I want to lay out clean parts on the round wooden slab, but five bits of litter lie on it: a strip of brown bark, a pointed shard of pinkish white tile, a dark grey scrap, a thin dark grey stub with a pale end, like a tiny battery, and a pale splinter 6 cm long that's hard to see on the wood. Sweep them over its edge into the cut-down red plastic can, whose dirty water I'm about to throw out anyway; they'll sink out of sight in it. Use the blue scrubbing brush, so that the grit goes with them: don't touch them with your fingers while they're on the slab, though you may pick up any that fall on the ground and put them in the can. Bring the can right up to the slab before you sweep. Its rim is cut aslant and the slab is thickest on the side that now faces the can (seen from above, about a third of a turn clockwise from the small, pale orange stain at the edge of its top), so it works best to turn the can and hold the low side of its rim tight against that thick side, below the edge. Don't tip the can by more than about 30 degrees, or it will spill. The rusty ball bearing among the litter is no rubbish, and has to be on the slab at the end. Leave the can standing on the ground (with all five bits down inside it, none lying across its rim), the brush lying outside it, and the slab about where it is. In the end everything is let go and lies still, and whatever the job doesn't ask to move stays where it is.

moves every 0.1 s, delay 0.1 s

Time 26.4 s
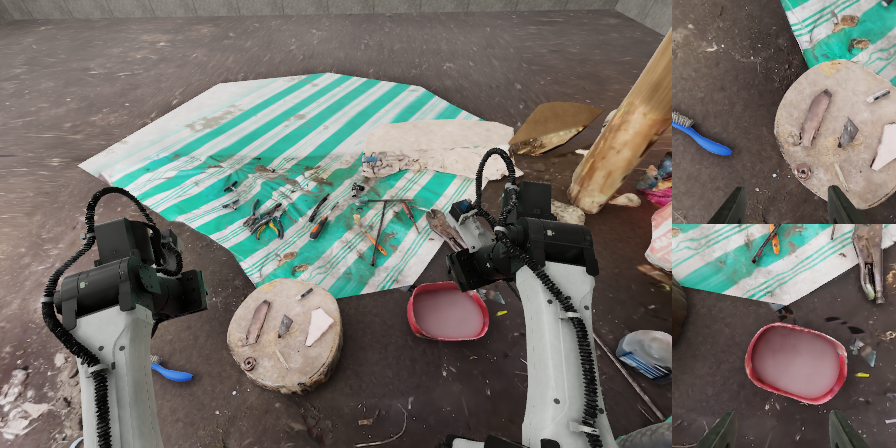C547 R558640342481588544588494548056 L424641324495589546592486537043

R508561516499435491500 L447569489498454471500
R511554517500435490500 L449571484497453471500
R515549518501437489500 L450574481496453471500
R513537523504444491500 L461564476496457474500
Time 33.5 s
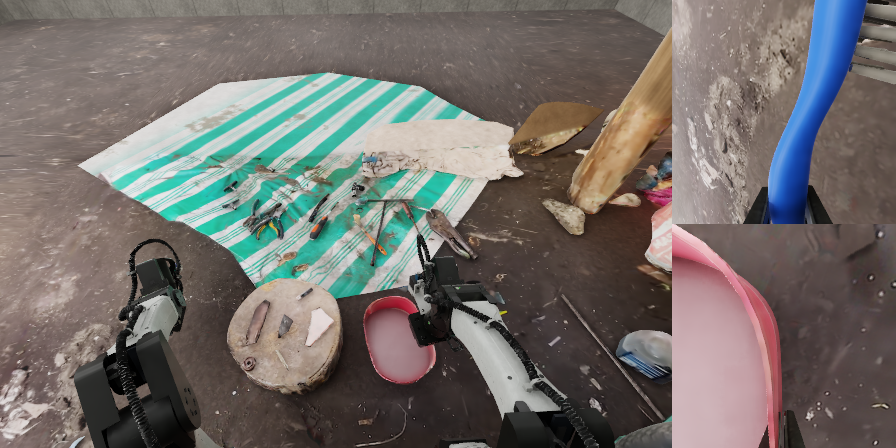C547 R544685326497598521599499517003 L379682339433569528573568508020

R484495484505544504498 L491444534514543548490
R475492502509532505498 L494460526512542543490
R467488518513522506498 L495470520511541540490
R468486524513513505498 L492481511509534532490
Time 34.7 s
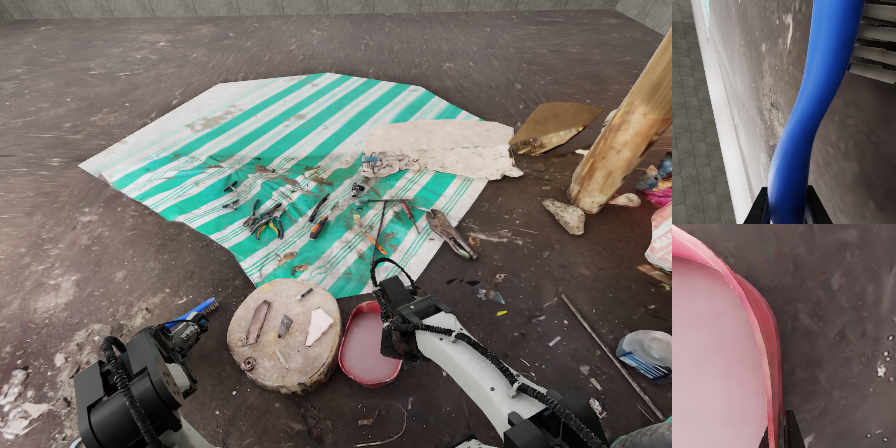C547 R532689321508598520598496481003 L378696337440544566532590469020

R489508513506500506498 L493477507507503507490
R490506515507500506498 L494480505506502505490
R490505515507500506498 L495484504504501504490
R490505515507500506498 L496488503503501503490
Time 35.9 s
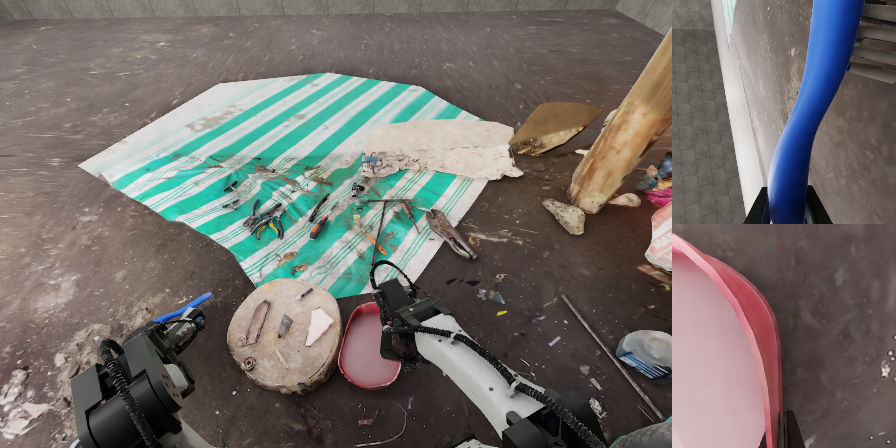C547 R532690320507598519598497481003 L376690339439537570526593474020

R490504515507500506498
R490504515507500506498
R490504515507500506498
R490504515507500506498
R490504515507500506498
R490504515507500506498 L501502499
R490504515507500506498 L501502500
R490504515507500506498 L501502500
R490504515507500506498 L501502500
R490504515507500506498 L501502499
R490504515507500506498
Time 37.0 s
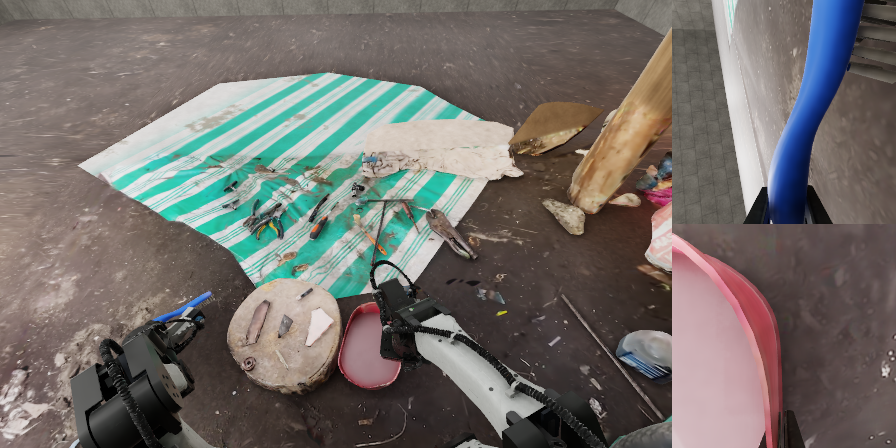C547 R532690320507598519598497481003 L376691339439537570526593474020

R490504515507500506498
R490504515507500506498
R496496506504500503538 L497500503506500506490
R501488497500500500538 L494498506512500513490
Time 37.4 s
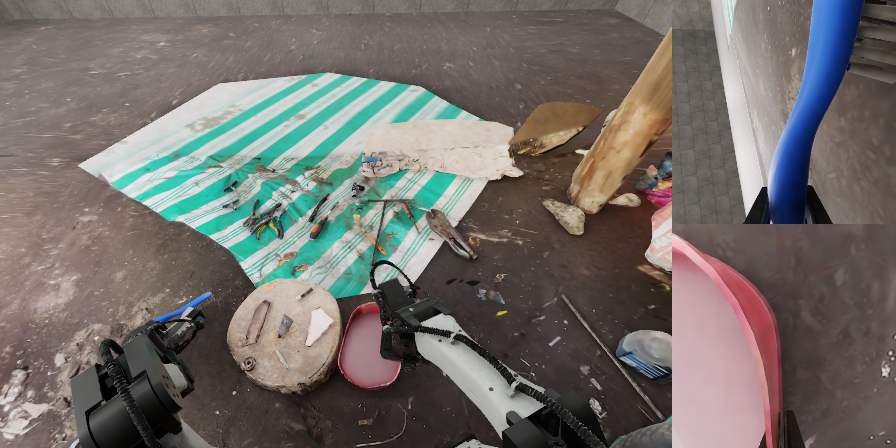C547 R532690320506598520598498482017 L376690339439536571526593474020

R510488481494501496524 L496511504510500511490
R517488468488502494500 L500524499504500506490
R514473470491501495500 L503519496501500503490
R509458476496500496500 L503515495500500502490
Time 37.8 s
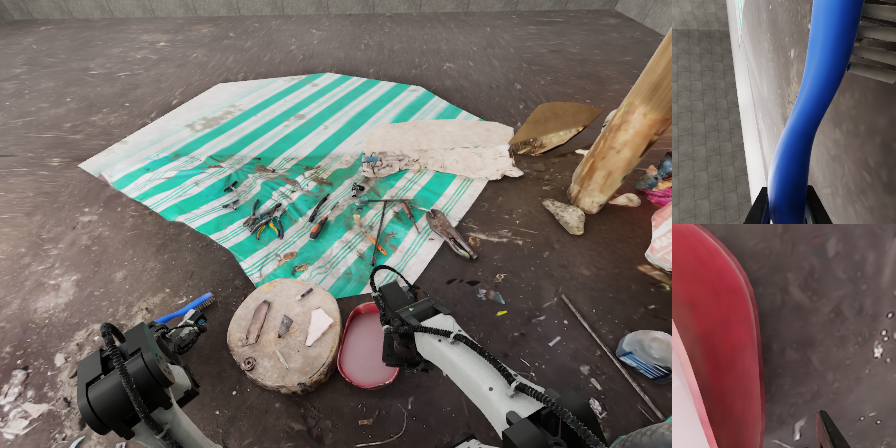C547 R535690313511599508598491482040 L374695340438529572521596480020

R495439496506490504500 L504513495
R485431507512482509500 L504513495
R499432525519480511500 L505512495
R515436535523481511500 L504511495
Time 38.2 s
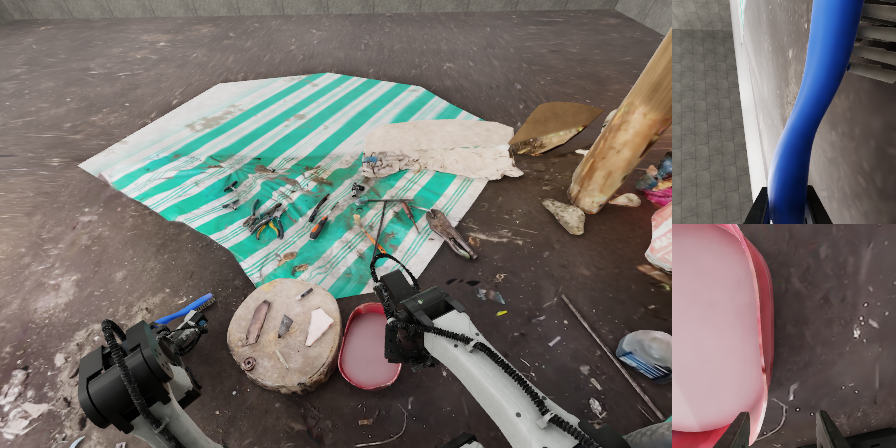C547 R531672316503598519600498492040 L374696340437528573520596481020

R538444537522485508500 L504511495
R547446537522485505500 L504512494
R554453534520488501500 L504510494
R558458533518492498500 L504509495
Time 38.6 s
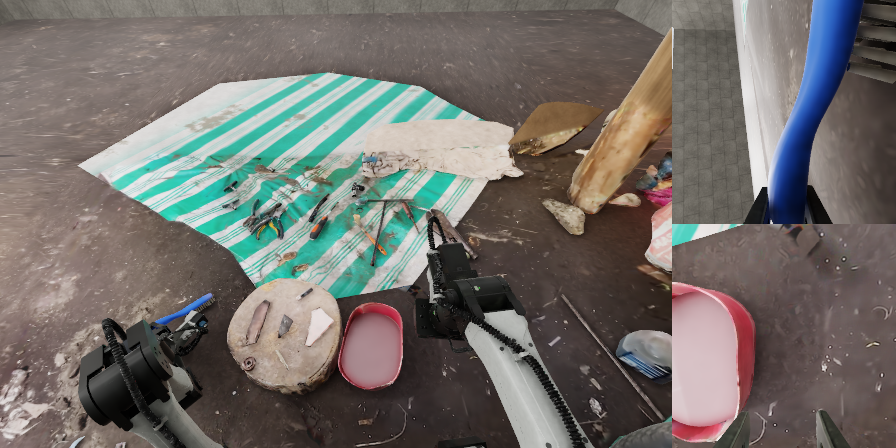C547 R549660325497594533600505495040 L374696340437526573519597482020

R551465526515496496500 L503509496497500499490
R544471522513499495500 L503509497497500499490
R525476516511498496500 L502509497497500498490
R512479513511497497500 L502509498497500498490
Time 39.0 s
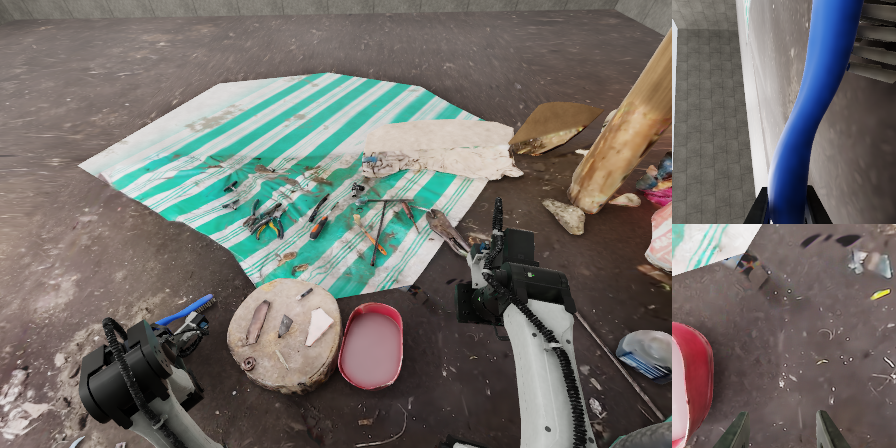C547 R564655329501593537600503491040 L375696340436525573518597483020

R504481513510496497500 L502509498496500498490
R503482512510497498500 L502509498497500498490
R503482512510497498500 L502509498497500498490
R503482512510498498500 L501509498497500498490
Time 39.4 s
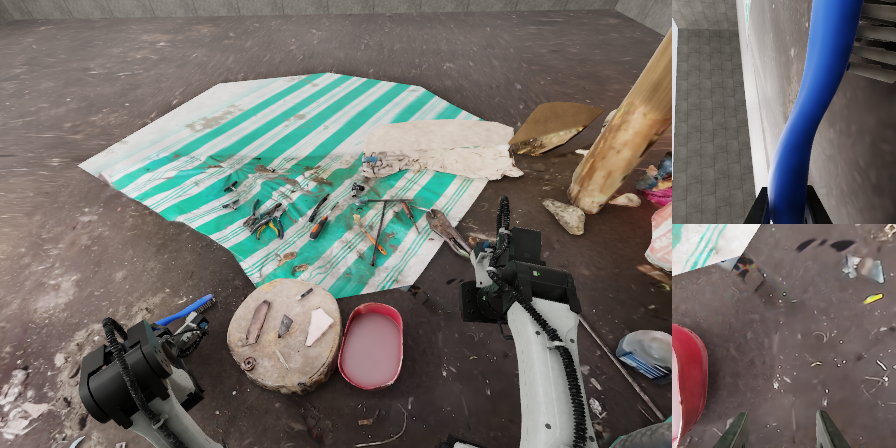C547 R564654329501592538600502494040 L375696340436525573518597483020

R503483511509498498500 L502508498497500498490
R502487507507499499500 L501508498497500498490
R501491504505500499500 L501508498497500498490
R500495501 L502508498497500498490
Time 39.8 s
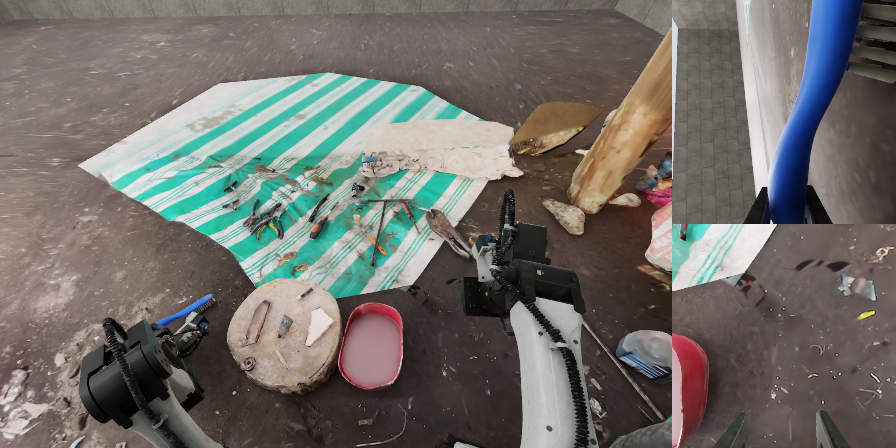C547 R565651332501590544600501495040 L375696340436525573518597483020

R500496499 L502508498497500498490
R499499499 L501507498497500499490
L501506498
L501506498
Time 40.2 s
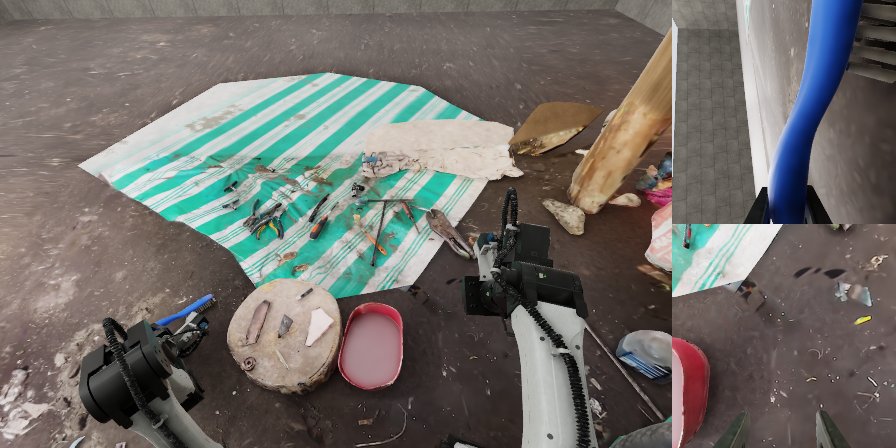C547 R565650332502589546600501495040 L375696340436525573518597483020

L501506499
L501506499
L501505499
L501505499
L501505499
L501505499
L501505499
L501505499
L501505499
L501504499
L501504499
L501504499
L498502497500498499517
L496499496501496500517
L495486499504497502514
L500500500500500500500
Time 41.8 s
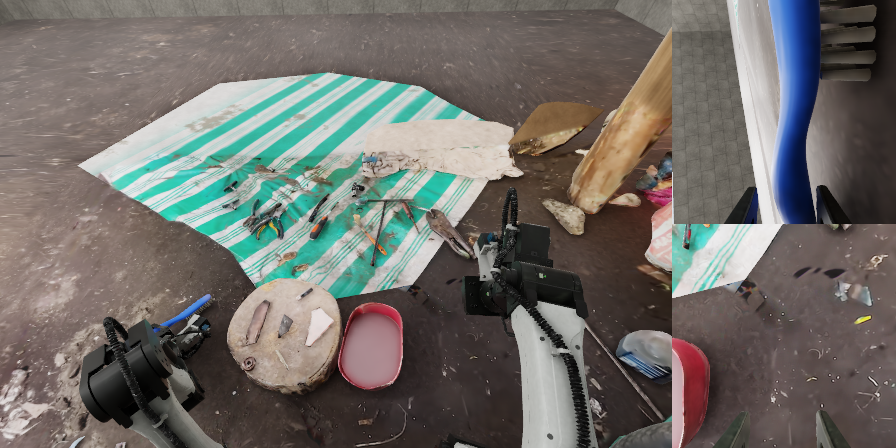C547 R565650332502589546600501495040 L375699339437529572517596477036

hold
hold
hold
L499500499502499497500
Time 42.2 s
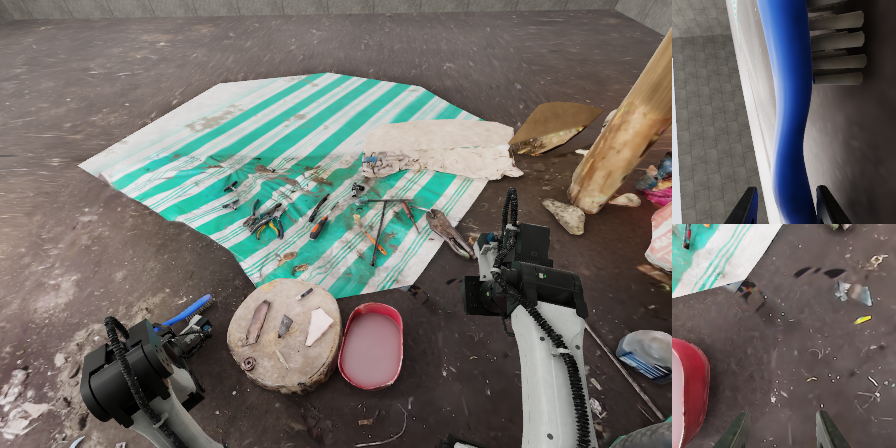C547 R565650332502589546600501495040 L376698340437528572514596475036

L499500499503498497500
L499500499503498497500
L498500499503498496500
L497500498503498496500
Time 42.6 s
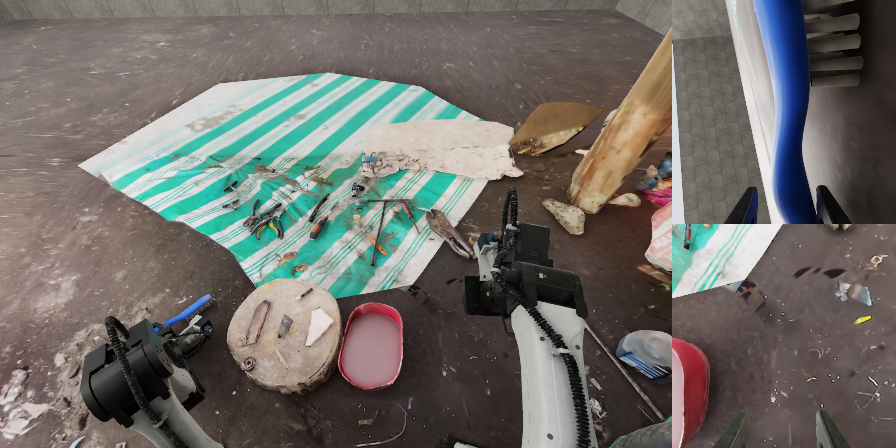C547 R565650332502589546600501495040 L376698340437528572513596474036

L498500498503498496500
L498500499504498496500
L501495496504498496500
L504490492504498496500
L508483488503498495500
L511474485503498495500
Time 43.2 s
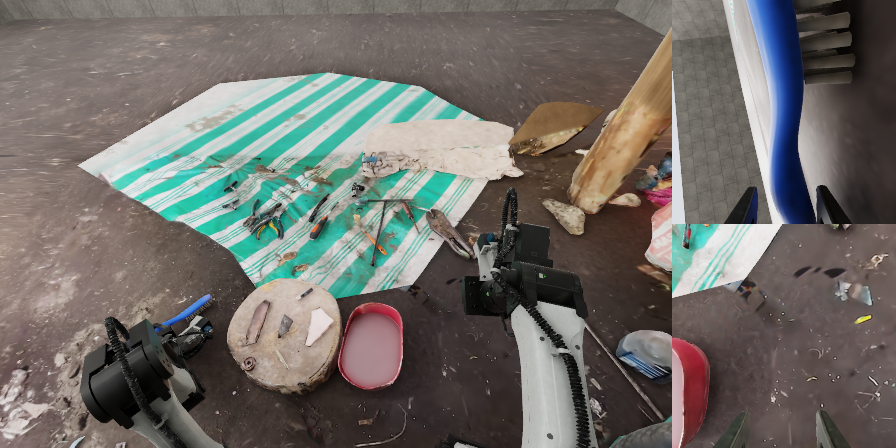C547 R565650332502589546600501495040 L377699338437532571514594470036

L515472485502500490500
L517469487502501487500
L525481488498505472500
L532494490495508460500
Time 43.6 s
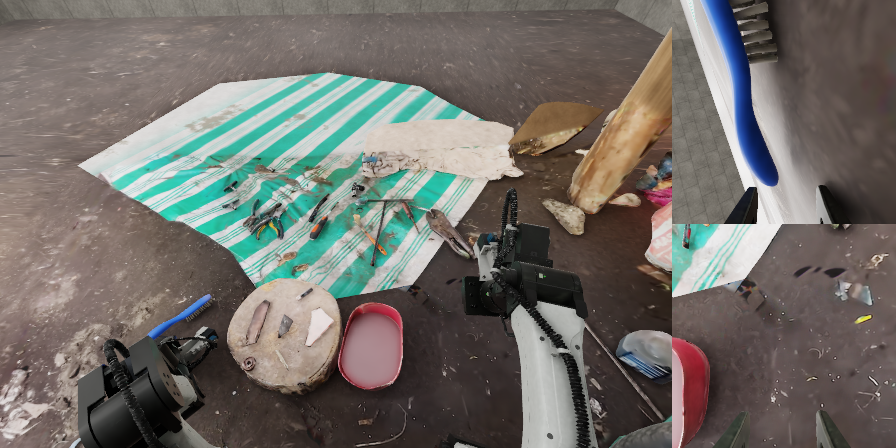C547 R565650332502589546600501495040 L385700328444553564528585454035

L526487499498508456500
L521479507501507456500
L517473510503505457500
L515469512504504458500
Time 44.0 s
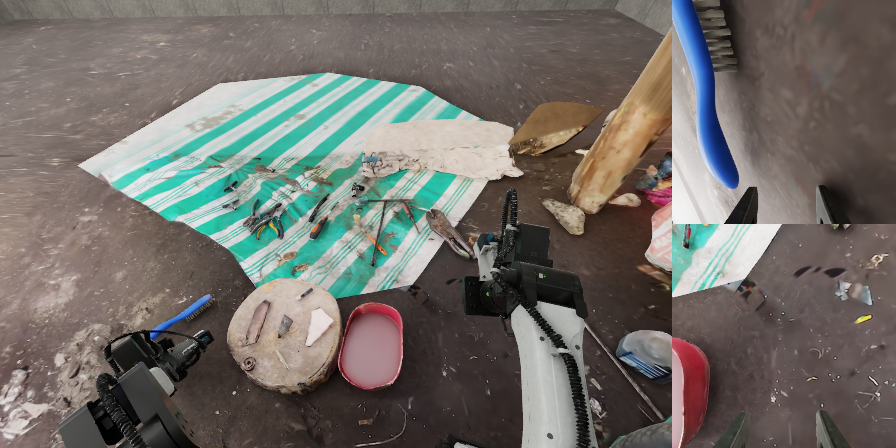C547 R565650332502589546600501495040 L390702325475579556553560440035

L509467515504503460500
L501463521505503463500
L495460524505503465500
L493460525505503465500
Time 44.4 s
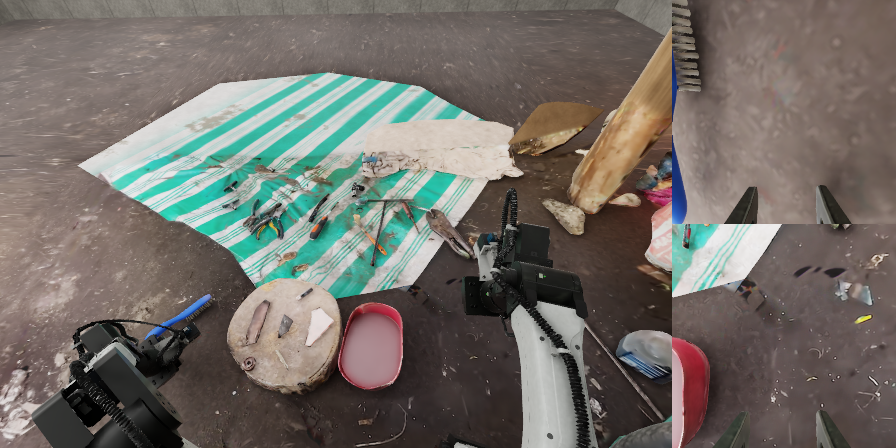C547 R565650332502589546600501495040 L394701324513588545568525431035

L487461527505502468500
L483462528505501471500
L465460536511499487500
L449458544517497501500
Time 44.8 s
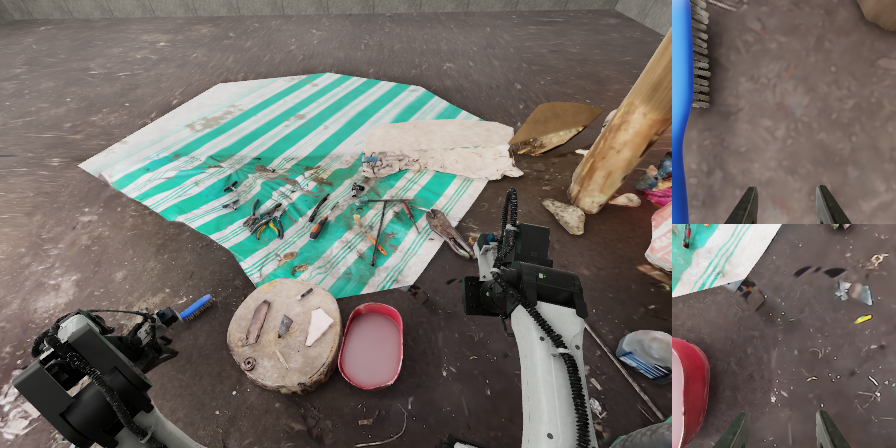C547 R565650332502589546600501495040 L390698329544583536565498424035

L456462537518495507500
L467467530517493507500
L478473522514493504500
L479475522513492504500
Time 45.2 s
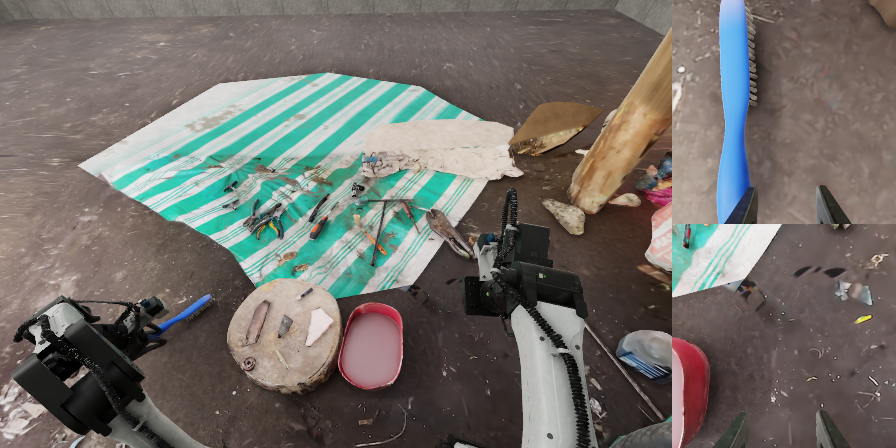C547 R565650332502589546600501495040 L385695332544582538563502423035

L477476523514492505500
L475476524514491506500
L476478522513492506500
L479482519511493506500
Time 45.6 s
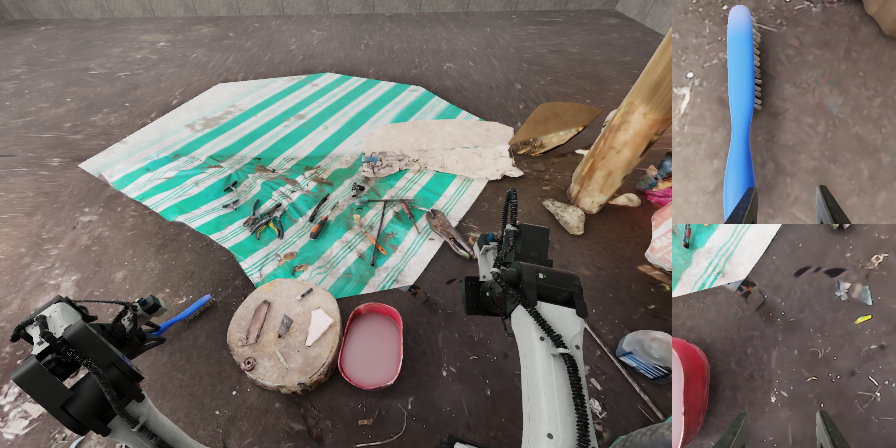C547 R565650332502589546600501495040 L383692334543580542565504424035

L483487516509494506500
L488490513507496505500
L490492509505498505500
L493493505503499505500
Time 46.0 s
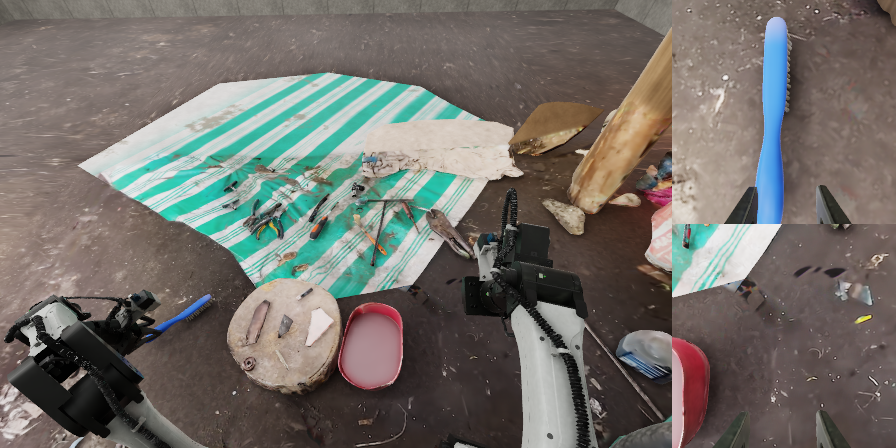C547 R565650332502589546600501495040 L380690337540578549569510428035

L495494503502500504500
L498495501501501503500
L500498500
hold
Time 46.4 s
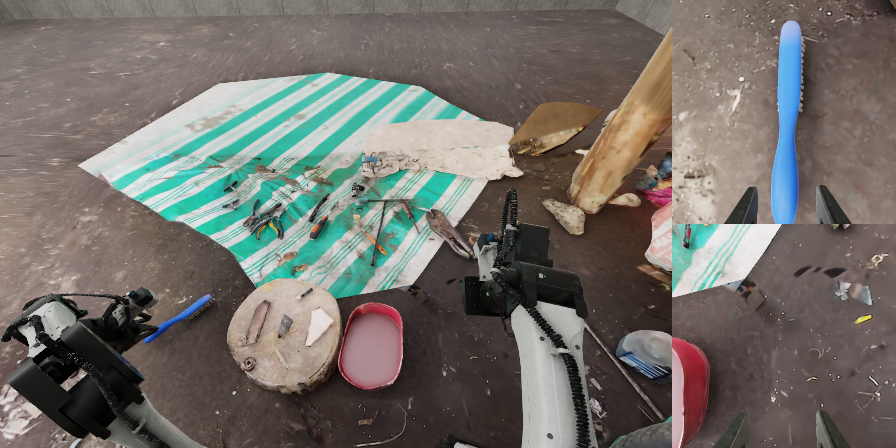C547 R565650332502589546600501495040 L379688338537578551569513429035

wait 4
L501502499
L501502498
L501502498
L501502498
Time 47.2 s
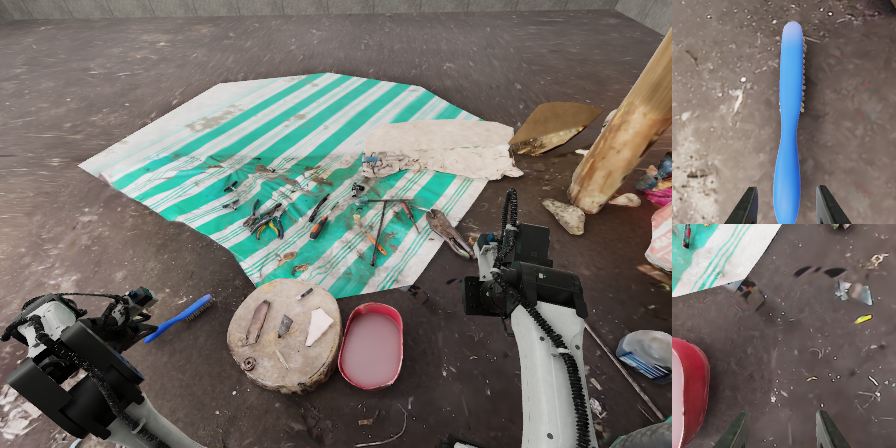C547 R565650332502589546600501495040 L379688339537578551569514429035

L502503498
L502503498
L502503498
L511515506491500495511
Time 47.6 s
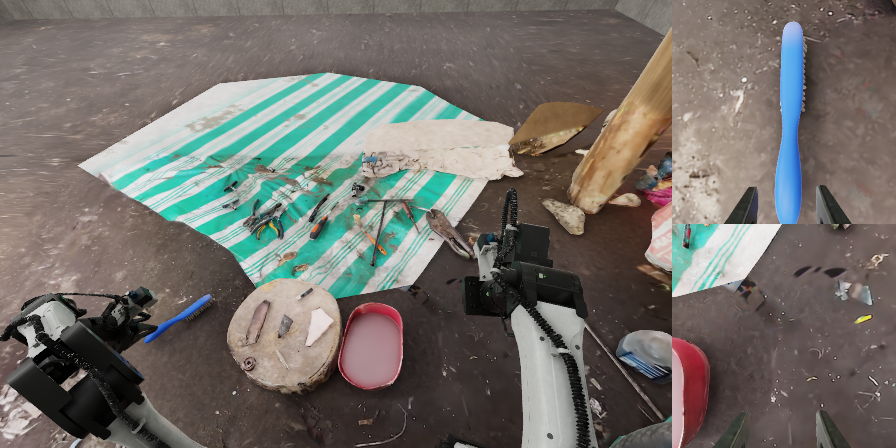C547 R565650332502589546600501495040 L379688339537578551568515428035

L519527514483500492511
L515530529486501495506
L512534540492501499500
L515534528495500497500
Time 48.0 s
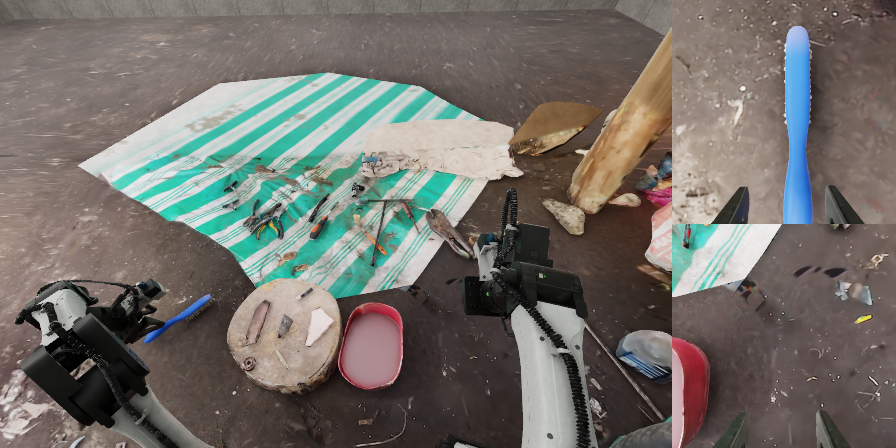C547 R565650332502589546600501495040 L383693347540582542565508424046

L514532516496498496500
L515529507496497493500
L521530501495498490500
L519527500495498491500
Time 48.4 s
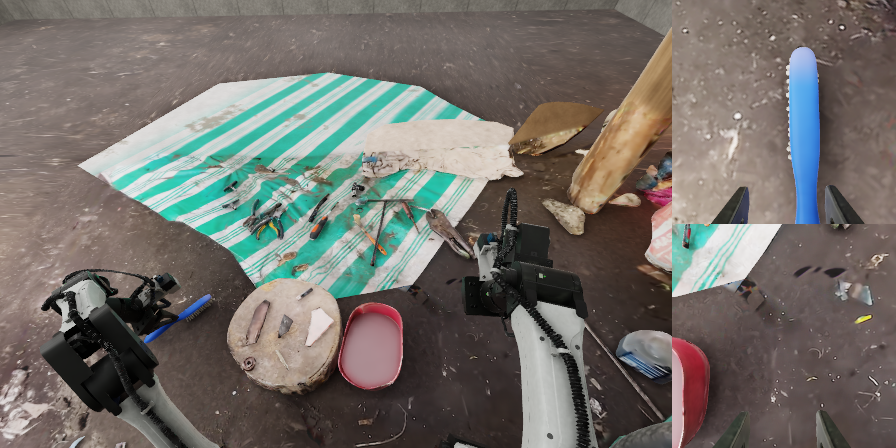C547 R565650332502589546600501495040 L386696349541582541565505424046

L515524501496499492500
L511519502498498494500
L509518502498498494500
L508518502498498494500
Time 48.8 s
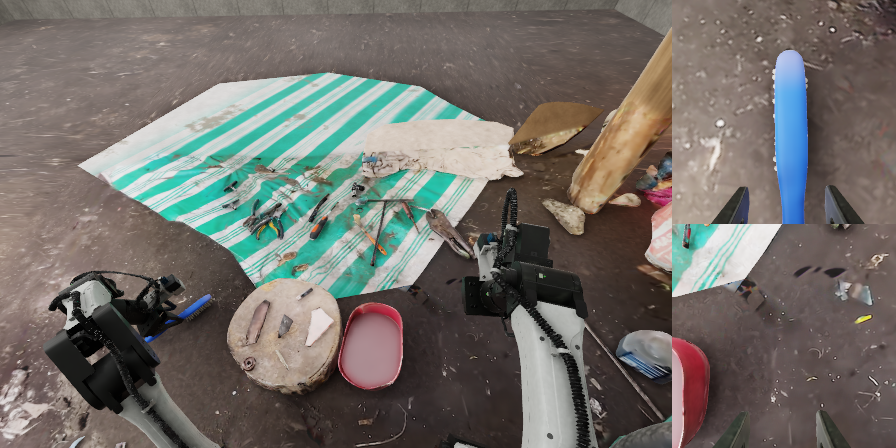C547 R565650332502589546600501495040 L388697349543582539565503424046

L508517503499498495500
L507515503499498495500
L505510503500499497500
L502503503
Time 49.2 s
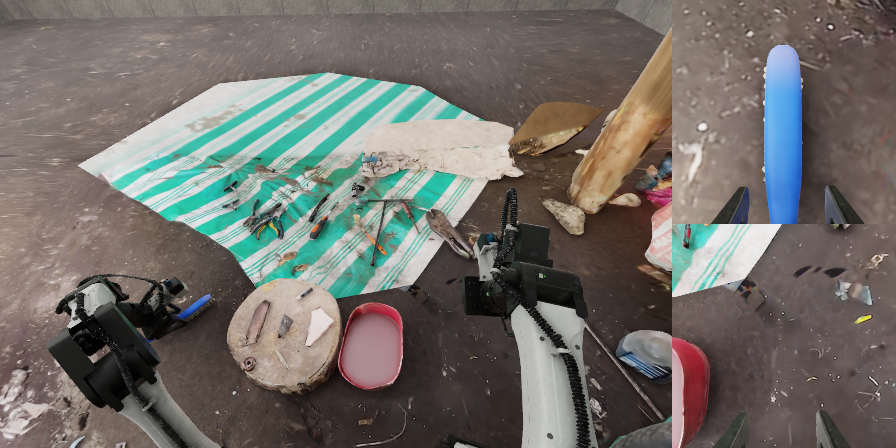C547 R565650332502589546600501495040 L390702349546580538566498425046

hold
hold
L500498500
L499498500
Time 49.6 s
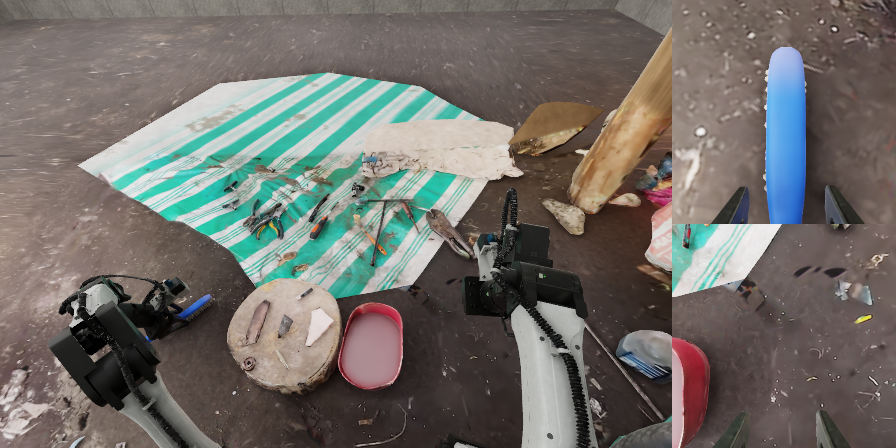C547 R565650332502589546600501495040 L390702350546580539566498425046

L500498499
L499498499
L499498499
L499498500
L500498500
hold
L500496501
L500494502501500502500
L500494502
L500494502
L499494502
L499494502
L499494502
L499494502
L498494501
L498495501
L498497500
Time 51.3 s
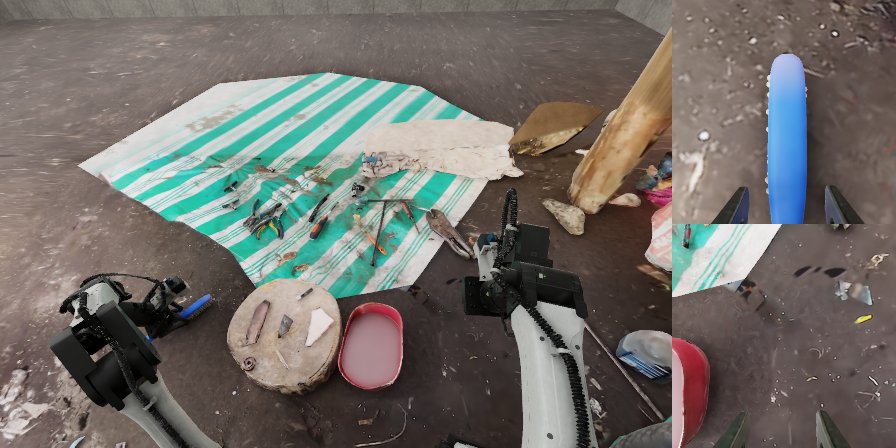C547 R565650332502589546600501495040 L390701350545580540566500425046

hold
hold
hold
L499502499499500500486
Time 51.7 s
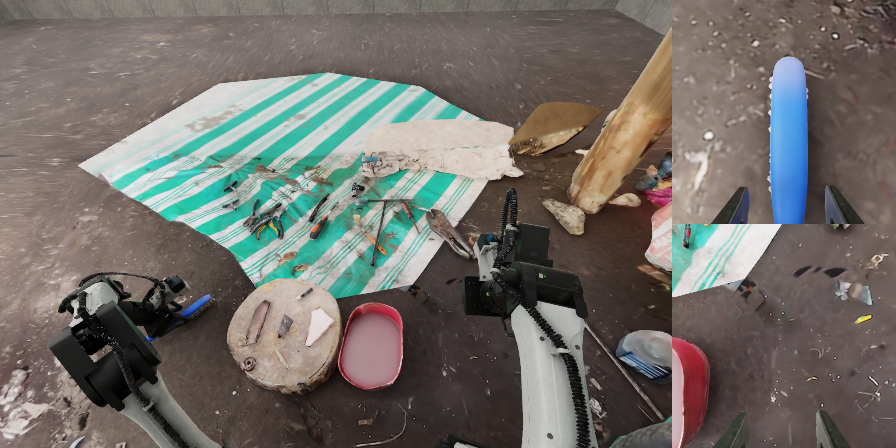C547 R565650332502589546600501495040 L390700351545580540566500425046

L499504499499500500486
L499504499499500500492
L499504499
L499504499
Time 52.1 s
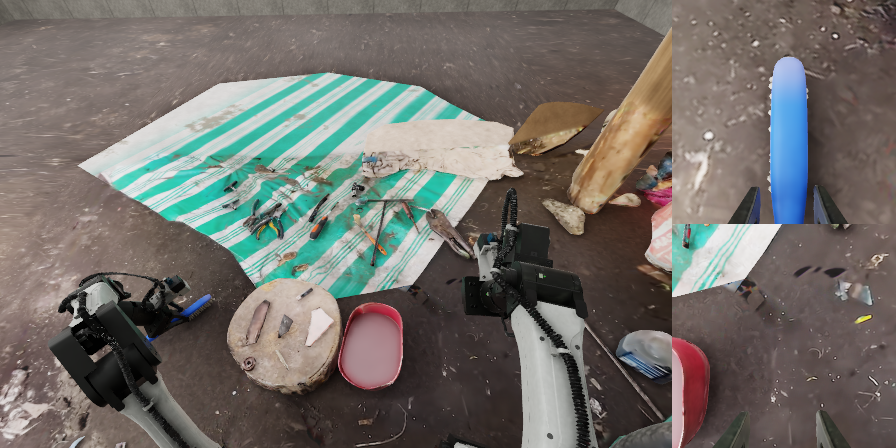C547 R565650332502589546600501495040 L390701350545580540566500425032

L499504499
L499504499
L499503500
L500503500
L500503500
L500503500
L500503500
L500503500
L500502500
L500502500
L500502500
L500502500
L500502500
L500503500500500500468
L500503500500500500468
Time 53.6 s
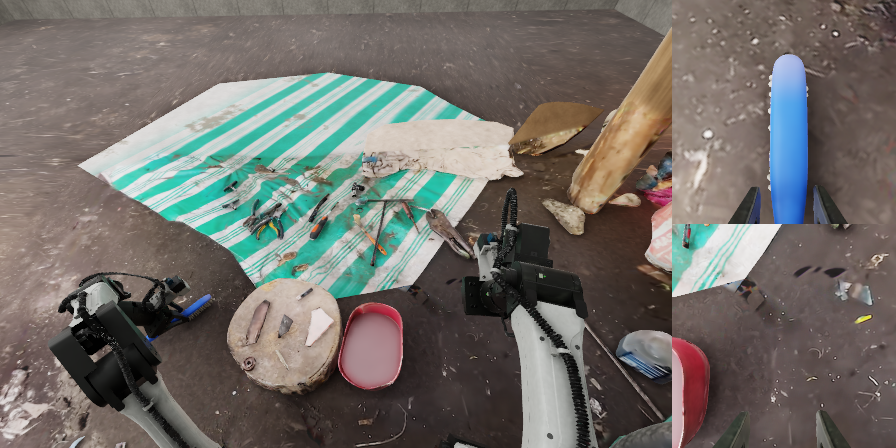C547 R565650332502589546600501495040 L390701350545580539566500425021

L504503497498500498480
L508502493496500496481
L514497487493500493481
L520493482491500490490
L522475481490500489490
L523457482490500490490
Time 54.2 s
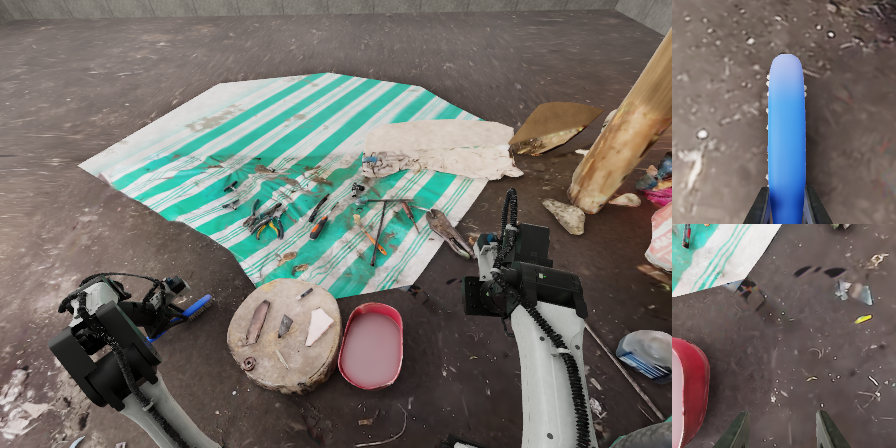C547 R565650332502589546600501495040 L392700348548580536566495425020

L514438491496499496490
L509424498500498501490
L497406513510493512490
L485390527519489523490
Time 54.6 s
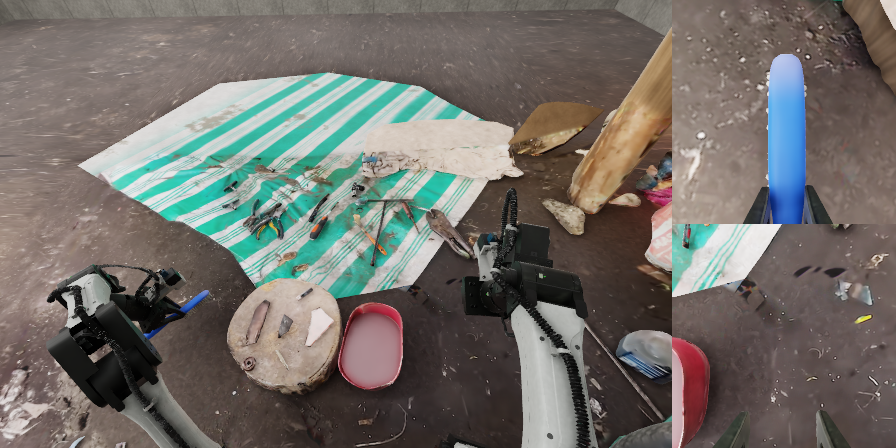C547 R565650332502589546600501495040 L392687349546581536568494427020

L504402518517484521490
L523422509513480516490
L550458490504476506490
L561484482497474499490
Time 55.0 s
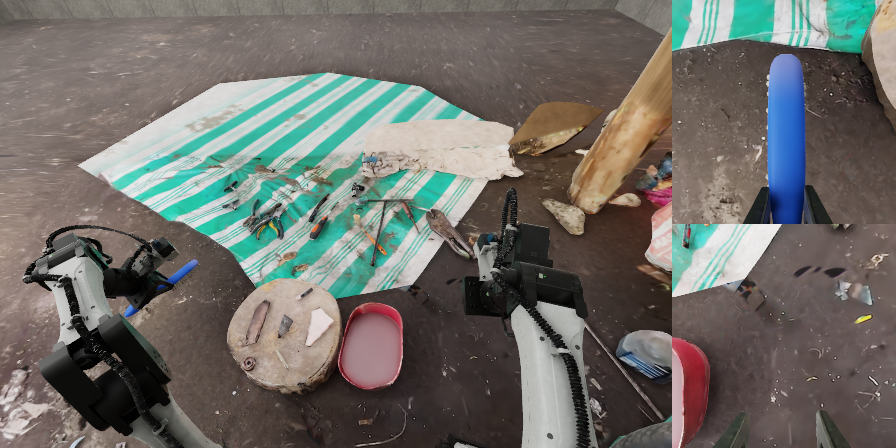C547 R565650332502589546600501495040 L399663351527582550578513438020

L563498477494471498490
L559499477494469499490
L557498476495467501490
L554497477496466503490
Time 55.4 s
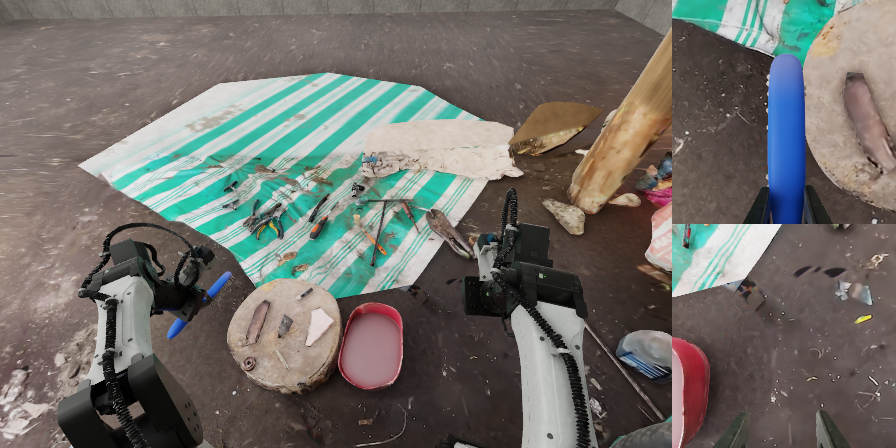C547 R565650332502589546600501495040 L425667340520588543590501457020

L554501474494467504490
L553505470492468504490
L555503477496475504490
L556499484499481504490
